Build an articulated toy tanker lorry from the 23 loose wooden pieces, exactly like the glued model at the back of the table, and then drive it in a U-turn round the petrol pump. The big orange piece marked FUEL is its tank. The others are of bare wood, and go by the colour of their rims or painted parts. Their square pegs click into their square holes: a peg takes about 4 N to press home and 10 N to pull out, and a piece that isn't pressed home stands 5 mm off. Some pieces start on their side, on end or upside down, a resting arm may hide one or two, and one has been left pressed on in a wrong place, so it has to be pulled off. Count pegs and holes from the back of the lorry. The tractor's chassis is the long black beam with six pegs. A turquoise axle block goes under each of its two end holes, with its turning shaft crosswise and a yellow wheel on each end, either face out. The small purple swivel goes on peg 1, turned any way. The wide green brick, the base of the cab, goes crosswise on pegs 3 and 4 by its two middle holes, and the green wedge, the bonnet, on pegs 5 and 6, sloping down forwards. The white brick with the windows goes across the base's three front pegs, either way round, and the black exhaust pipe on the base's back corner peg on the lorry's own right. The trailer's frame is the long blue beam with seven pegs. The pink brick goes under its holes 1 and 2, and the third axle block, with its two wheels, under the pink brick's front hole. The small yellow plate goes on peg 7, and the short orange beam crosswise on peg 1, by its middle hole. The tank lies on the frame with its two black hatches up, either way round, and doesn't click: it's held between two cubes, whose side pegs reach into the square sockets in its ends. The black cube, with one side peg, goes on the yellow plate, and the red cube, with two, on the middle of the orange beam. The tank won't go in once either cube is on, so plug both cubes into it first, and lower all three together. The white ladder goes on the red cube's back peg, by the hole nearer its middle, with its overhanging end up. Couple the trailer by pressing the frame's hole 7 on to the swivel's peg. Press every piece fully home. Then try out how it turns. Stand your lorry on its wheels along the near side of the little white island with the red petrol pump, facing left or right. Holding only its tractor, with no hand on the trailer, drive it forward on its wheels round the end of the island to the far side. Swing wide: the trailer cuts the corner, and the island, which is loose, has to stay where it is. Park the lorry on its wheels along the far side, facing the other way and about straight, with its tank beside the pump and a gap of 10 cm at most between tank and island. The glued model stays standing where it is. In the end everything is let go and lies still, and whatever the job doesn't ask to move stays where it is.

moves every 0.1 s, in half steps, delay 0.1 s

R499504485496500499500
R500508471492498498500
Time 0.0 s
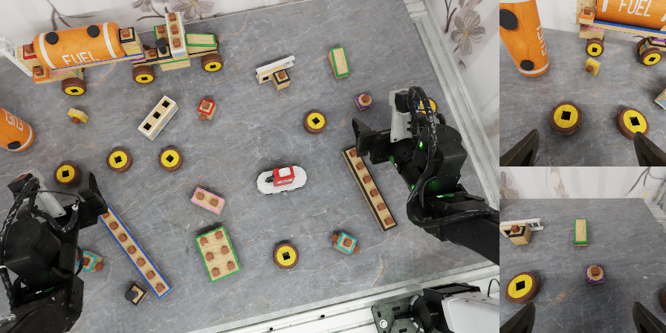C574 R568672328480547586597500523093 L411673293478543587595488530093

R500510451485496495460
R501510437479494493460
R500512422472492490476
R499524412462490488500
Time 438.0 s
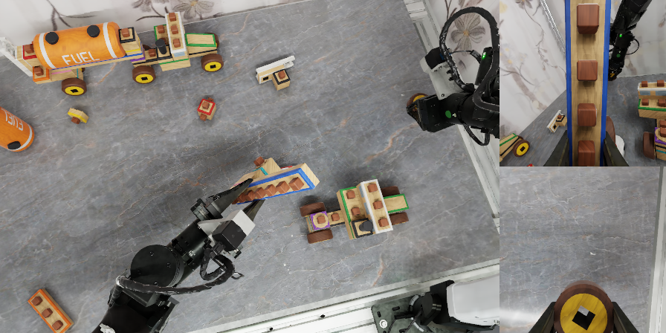C574 R594677335484587547593498536051 L504640283574500567563535431031

R480490479502490502490 L496504491507498504490
R483492482502492502490 L496502491505498503490
R487494485500492500490 L496504491
R489496485500492500490 L496502491
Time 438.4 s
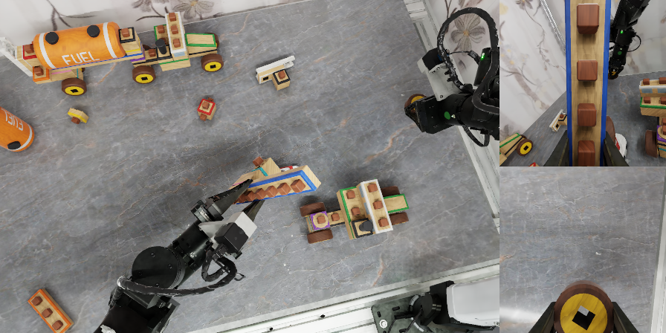C574 R592676334483587547593498538051 L503641282573501568563538432031

R488496487502492500490 L497502493
R490494488502494500490 L499498496
R490494490 L500496498
R493494496
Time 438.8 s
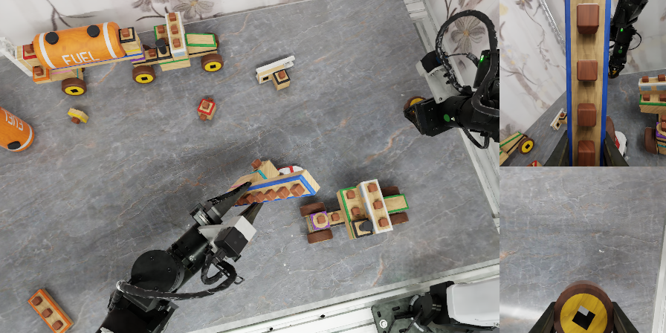C574 R591676333482587546592498539051 L503641282573501568563539433031

R495498497
R498502498
hold
hold
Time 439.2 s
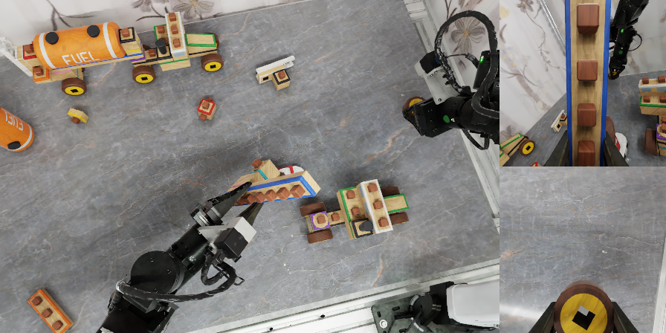C574 R591675333481586547591498541051 L503641281573500568563539433031

hold
R476488487500488500490 L499502496509496508490
R453476471500474500490 L497502493517490516490
R446472468502470500490 L498502491519488518490
R437468462502464500490 L495498493524484523490
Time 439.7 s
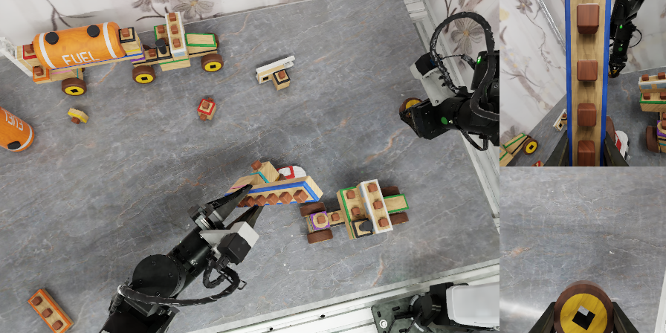C574 R587673331478586546588498547051 L503641280572500569562544435031

R435472457500462500490 L493498496529482529490
R447482462498468500490 L490500498523484525490
R443480459498464502490 L490504498525482528490
R442478457498460502490 L488504497526478532490
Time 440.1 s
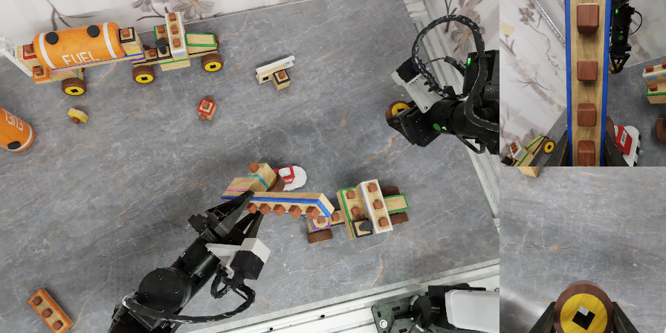C574 R577667326470585543578496562051 L504641278568500573560559445031

R454484466498468502490 L492504498521482527490
R446476464500464500490 L490502498522482529490
R442468465502460500490 L488504497526478532490
R431460461504452501490 L490510492527476538490
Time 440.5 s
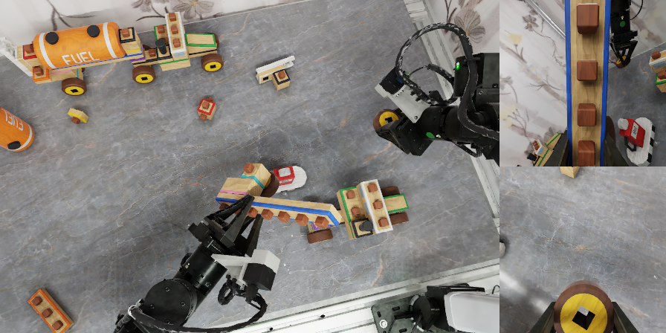C574 R569665320462585536566497575051 L503641276562499578554572457031

R427452460505448503490 L488508491528476543490
R429450460505448503490 L485504495530474543490
R429450458505448505490 L483502494529472545490
R430452456505448505490 L483506492529472547490
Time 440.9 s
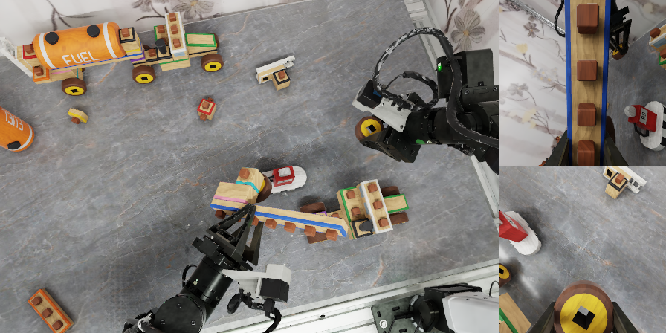C574 R557659314453584528544495589051 L503642273555500583541587473031

R430452454505448505490 L483508492527472547490
R429452452505448507490 L481508494524472548490
R429450452505448507490 L483510494524470548490
R429450450503448507490 L483516492522472550490
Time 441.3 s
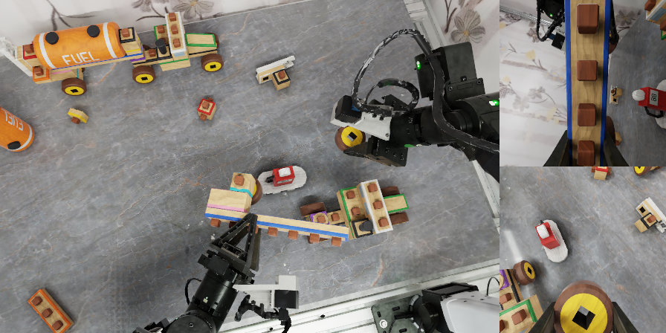C574 R545652308446582517519493598051 L503642270546499589523597489031

R429452450503448507490 L483522492520472551490
R450468465499462506490 L484522497512478539490
R452476465497464505490 L486524497510478537490
R449480462495464505490 L486524497510480537490
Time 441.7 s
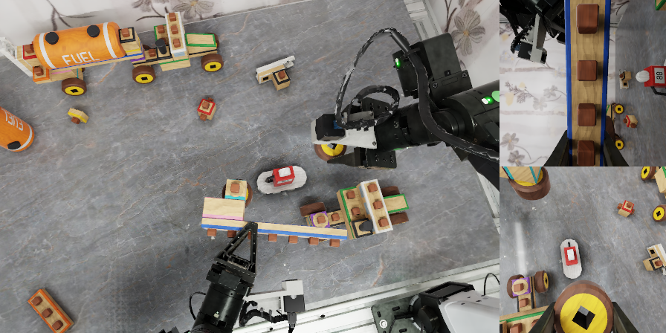C574 R535644302440579507495487599051 L502643268537499593503600500031

R452482467495468503490 L490526498507484532490
R444476464495466505490 L492526498506484530490
R442472463495466505490 L492524498504484528490
R446476466495470505490 L495524497503488525490
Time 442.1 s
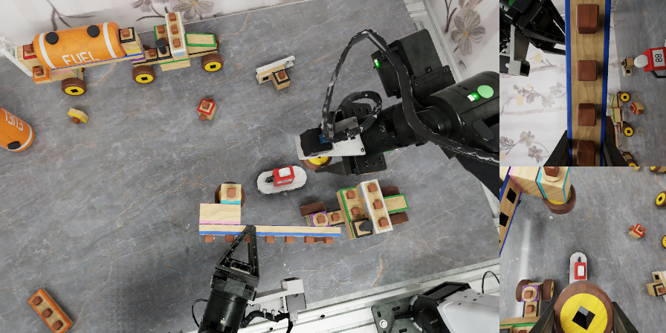C574 R527639297438578498478485596051 L501644267530499595489599505031

R442474463495470505490 L496522499503490523490
R441472461495470505490 L496520499504490519490
R442474465495472503490 L498524500502492519490
R442478465493474503490 L500520500499494514490
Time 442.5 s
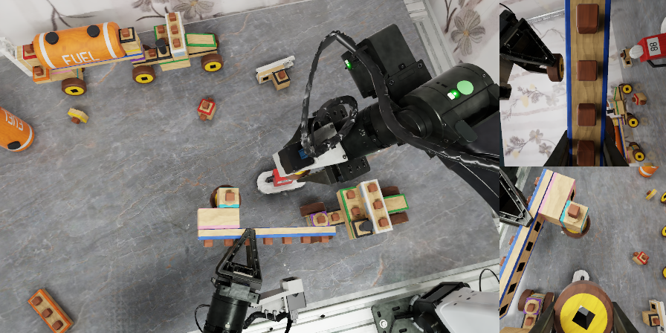C574 R517633291436576489463482591051 L501646266526499597480598507031

R450484467491478502490 L500516502498496510490
R453488471492480500490 L502514502499498506490
R467494481492488500490 L503514503499500506490
R470502485492490500490 L503514503
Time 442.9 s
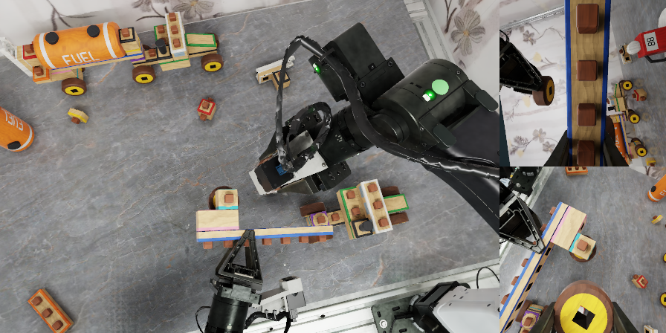C574 R508629286436575482452480585051 L500646266524499597477597507031

R474510488492492498490 L503514503
R470512489492492498490 L502510502
R471510492494492501490 L502506502
R478510495494496501490
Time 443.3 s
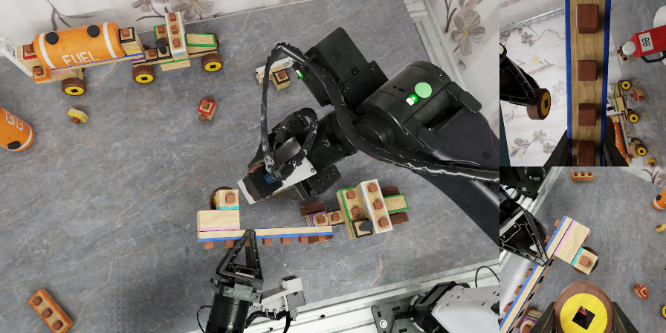C574 R505629284437575478448480583051 L500648266524500597475597507031

R481512502
R483518504
R483524504
R485530505492500498490
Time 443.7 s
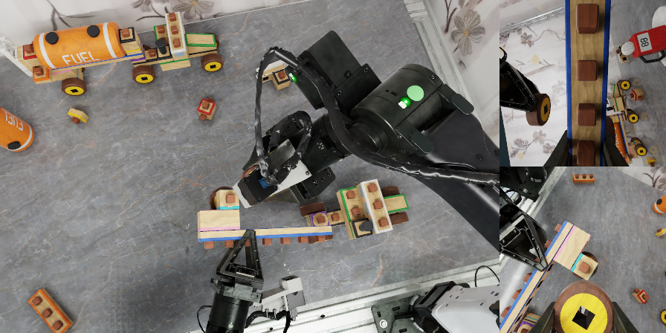C574 R503629283437574478447479582051 L500648266524500597475597506031

R489526504493500496490
R489522504492500498490
R491520504493500496490
R491522502493500496490
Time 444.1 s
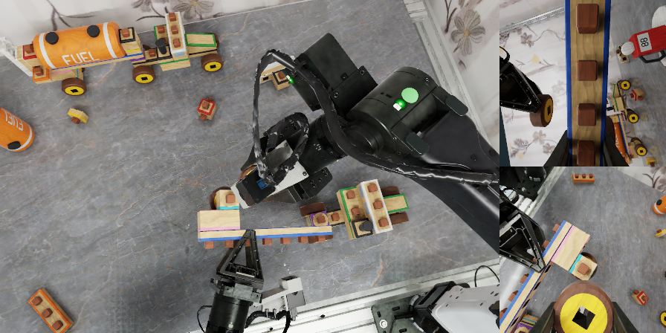C574 R503630283436574478447478582051 L500648266524500597475597506031

R491520502491500496490
R493520503491500496490
R493518503493500496490
R498508500
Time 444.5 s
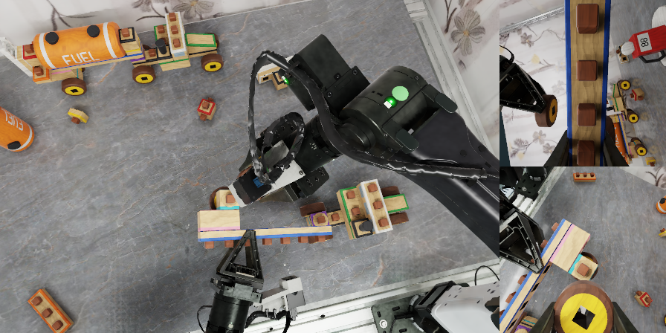C574 R502633284437574476446481582051 L500648266524500597475597506031

R500498498
R500494498
R500494498
R500496498
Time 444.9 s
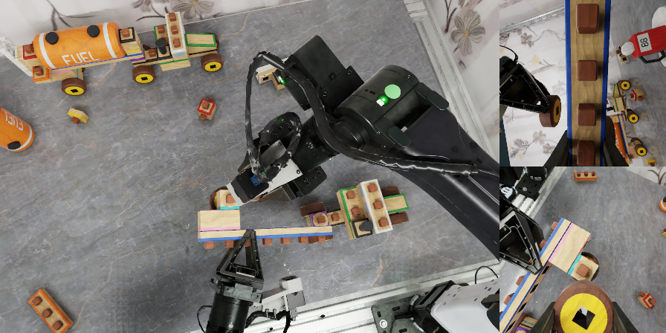C574 R502633284438574475446482582051 L500648266524500597475597506031

R500496500
R500496500
R500496500
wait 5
R491504494502502502490
R484506488
R479512485502504502490
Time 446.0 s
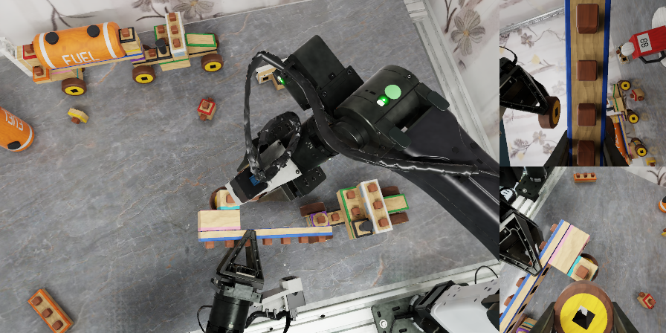C574 R501633283437574475446482582051 L501648266524500597475597506031

R480510488503506503490
R483506492505508503490
R486502497507508504490
R488502499510508502490
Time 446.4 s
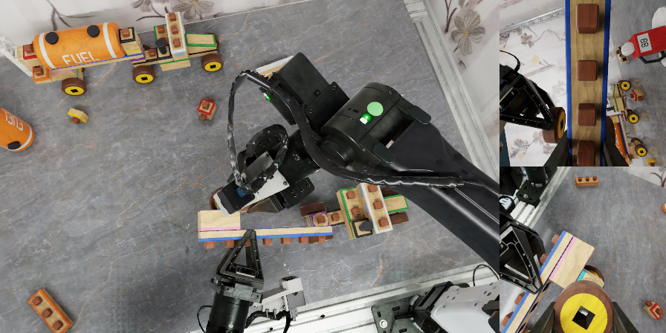C574 R497635280437573474447484583051 L501648266524500597475597506031

R491504502510508500490
R493506505508508500490
R493506505508508500490
R498506508508506500490
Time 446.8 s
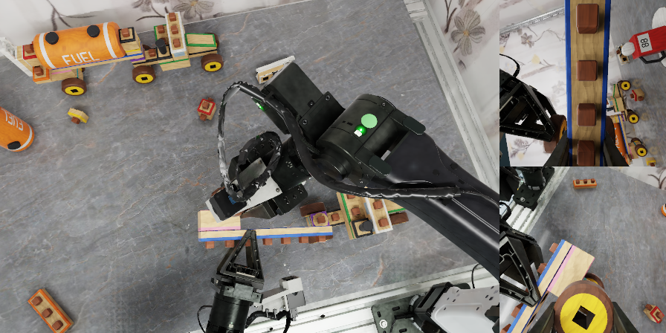C574 R495636278436573475448483584051 L501648266524500597475597506031

R501504506508504500490
R504500509508504500490
R506502510508504500490
R506502510508504500490
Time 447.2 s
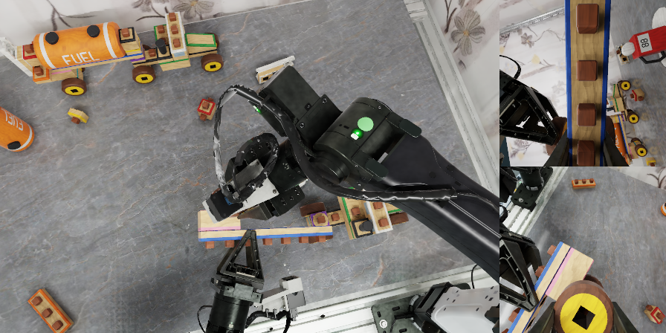C574 R494636278436573476449483584051 L501648266524500597475597506031

R507502508508504500490
R505500507508502500490
R503498507506502501490
R501500504
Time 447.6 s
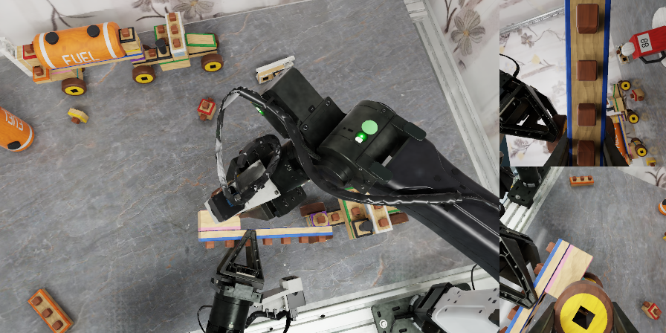C574 R495636279436573479450481584051 L501648266524500597475597506031

hold
hold
hold
hold
